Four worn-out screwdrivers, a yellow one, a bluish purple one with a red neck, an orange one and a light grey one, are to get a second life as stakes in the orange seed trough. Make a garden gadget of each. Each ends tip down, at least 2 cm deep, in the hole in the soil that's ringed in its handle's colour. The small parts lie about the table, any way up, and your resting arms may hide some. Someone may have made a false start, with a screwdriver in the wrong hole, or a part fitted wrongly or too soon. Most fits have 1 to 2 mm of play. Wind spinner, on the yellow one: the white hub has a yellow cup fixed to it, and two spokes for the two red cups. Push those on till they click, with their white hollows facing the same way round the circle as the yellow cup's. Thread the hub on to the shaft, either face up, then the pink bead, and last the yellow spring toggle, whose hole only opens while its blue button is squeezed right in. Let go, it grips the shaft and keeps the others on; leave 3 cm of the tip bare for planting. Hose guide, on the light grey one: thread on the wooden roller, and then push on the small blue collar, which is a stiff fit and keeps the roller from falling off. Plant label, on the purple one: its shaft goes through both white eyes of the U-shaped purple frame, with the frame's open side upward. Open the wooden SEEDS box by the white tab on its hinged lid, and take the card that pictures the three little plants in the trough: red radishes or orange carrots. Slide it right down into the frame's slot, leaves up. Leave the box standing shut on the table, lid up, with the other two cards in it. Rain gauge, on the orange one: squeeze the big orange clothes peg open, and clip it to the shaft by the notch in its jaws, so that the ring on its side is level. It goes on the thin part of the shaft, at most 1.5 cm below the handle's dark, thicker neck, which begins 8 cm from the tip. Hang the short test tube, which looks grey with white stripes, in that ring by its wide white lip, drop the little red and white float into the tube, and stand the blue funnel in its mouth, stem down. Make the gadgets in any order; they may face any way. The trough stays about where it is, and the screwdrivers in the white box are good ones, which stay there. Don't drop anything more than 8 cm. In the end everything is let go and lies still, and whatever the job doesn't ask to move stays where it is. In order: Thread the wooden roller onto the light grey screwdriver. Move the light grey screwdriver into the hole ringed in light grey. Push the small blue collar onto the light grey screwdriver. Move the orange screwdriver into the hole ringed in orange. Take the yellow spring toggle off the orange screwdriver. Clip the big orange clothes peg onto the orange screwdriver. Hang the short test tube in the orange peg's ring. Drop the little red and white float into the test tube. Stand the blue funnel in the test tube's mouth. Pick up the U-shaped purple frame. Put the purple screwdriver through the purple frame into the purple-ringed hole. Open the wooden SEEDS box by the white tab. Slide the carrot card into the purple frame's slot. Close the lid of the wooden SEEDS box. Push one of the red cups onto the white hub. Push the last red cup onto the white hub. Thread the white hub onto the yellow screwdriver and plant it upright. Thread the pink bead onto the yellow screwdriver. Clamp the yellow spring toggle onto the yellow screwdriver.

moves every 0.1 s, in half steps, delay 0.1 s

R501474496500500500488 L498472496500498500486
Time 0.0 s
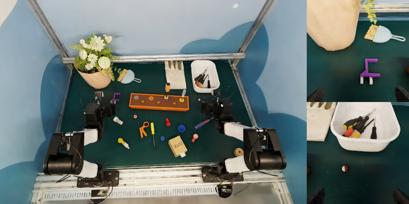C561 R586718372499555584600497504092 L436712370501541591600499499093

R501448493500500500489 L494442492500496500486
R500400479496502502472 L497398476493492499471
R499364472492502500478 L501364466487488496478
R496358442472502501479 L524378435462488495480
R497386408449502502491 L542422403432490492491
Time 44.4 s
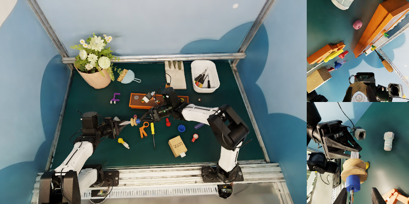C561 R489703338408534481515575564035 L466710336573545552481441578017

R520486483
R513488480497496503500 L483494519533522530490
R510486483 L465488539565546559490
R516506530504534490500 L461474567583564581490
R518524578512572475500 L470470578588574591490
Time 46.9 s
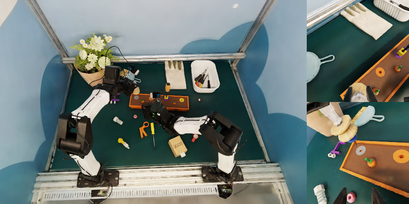C561 R491714362446547570583547532035 L480694386556562555572497430017

R500504497 L498520496
L500516497
L501508499
hold
hold
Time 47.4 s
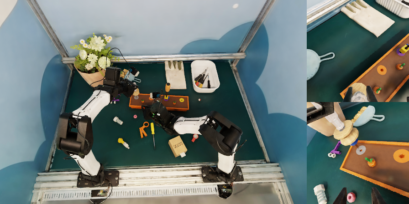C561 R491714362446547570582547532035 L480697386554564555572498431017

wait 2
L499510501
L497518506
L497518506
L499512504
hold
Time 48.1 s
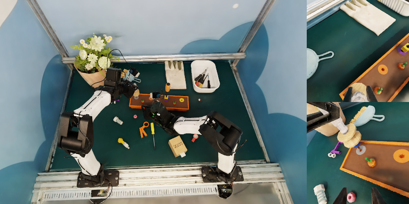C561 R491714362446547570582547532035 L480699386554564554572498431017

L497496503
L496496502
L497496500
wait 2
L500502500
L499508499
L499514499
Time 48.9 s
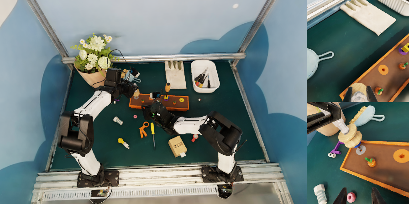C561 R491714362446547570582547532035 L480700387554564554572498430017

L500516500
L499522499
L499526499
L497526497
L496526499
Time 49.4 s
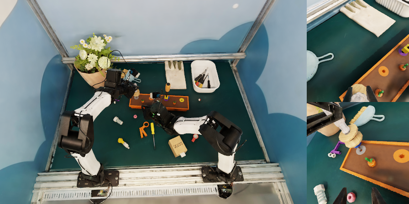C561 R491714362446547570582547532035 L481700387555562555571499430017

L494526497493498502490
L494526497493498502490
L494526497493498502490
L494526497493498502490
L494526497493498502490
L494526497493498502490
L494516497494498503490
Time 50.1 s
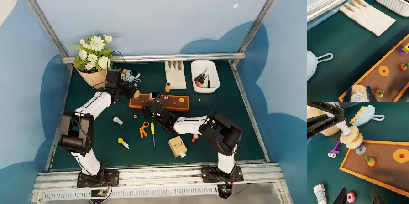C561 R491714362447547570583547532035 L481704387555563554571498430017

L496494496
L496486496
L496486496
L496488496
L496488496
L496488496
L497486497
L499488499
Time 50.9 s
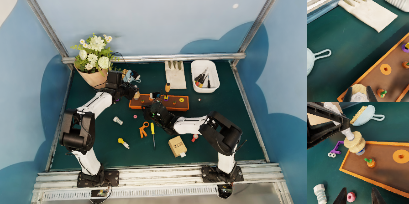C561 R491714362446547570583547532035 L480705386555565553571498430017

L499488501
L499488504
L500488506
L500490506
L502492507
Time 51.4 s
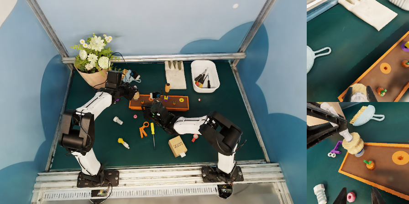C561 R491714362446547570583547532035 L480704386554566553572497430017

L502492507
L501506501
L500518497
L500518497
L501518499
L500516500
L500514500
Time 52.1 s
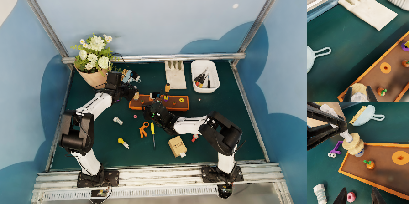C561 R491714362446547570583547532035 L480705385554565554572498430017

L500514500
L500514500
L500512500
L501508501
L501508501
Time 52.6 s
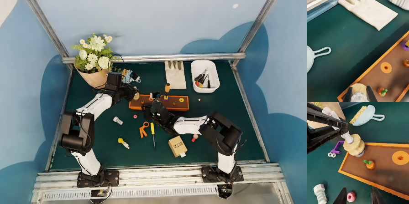C561 R491714362446547570583547532035 L480706385554564554572498430017

L501506501
L501506501
L501506501
L501504501
L501504501
L501504501
L501504501
L501504501
L501504501
L501504501
L501504501
R514486491501498496500 L501504501500500500514
R529472483501494493500 L501504501500500500513
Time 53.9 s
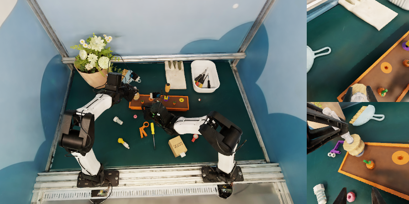C561 R491714362447547570583546532035 L480706385554564554572498430017

R548444474502490486500 L495494493500502500511
R558406472506486484500 L490484478
R577372484509484478507 L477466463
R596370493510482468507 L468448449
R614386506503482455512 L468436449
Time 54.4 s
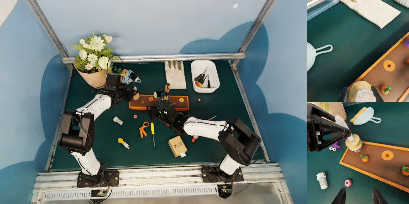C561 R501703357447552567585537538040 L477706385553565555573499431028

R614392517502480448508 L477438454
R608402536497484443508 L491462462499506499500
R606414544493486442500 L503484464493506499500
R576452550489488452500 L507492469493506499500
R548490551487490458500 L509488473494506497500
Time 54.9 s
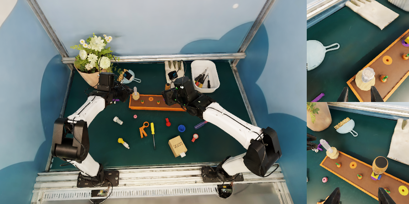C561 R521680368460562567590511543053 L472700382552564557574500432028

R520530537484492470500 L509486476497506497500
R507536525486492479500 L507484477497506497500
R503510511494494489500 L508484480499506499500
R502482510 L506486487
R500468508 L507494493
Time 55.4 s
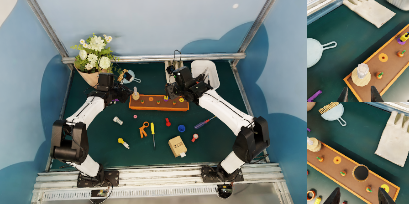C561 R525686374469574560588499547053 L473698379553564555573499431028

R500470508504500504500 L504500498
R500474508504502504500
R499476507504502504500
R499484504
R500492500
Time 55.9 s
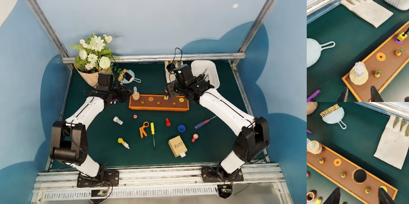C561 R525683376468573561588499547053 L473698378554565554572498431028

R501494499
R501496499
R500496500
R500496500
R500496500
R500496500
R500496500
R500496500
R500496500
R500496500
R495518512501498501500
R488540525501494501500
R483554533
R482574538
R483582528496496496500
